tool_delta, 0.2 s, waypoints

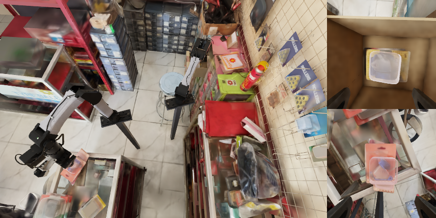R -511 857 97, -13 96 -24, -89 0 47, 92. L 315 1168 1018, -7 95 31, 100 8 0, 91. Camera 1313, 0 91 41, 100 0 0

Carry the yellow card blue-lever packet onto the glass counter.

R500500500500500500501 L502504522500504498501
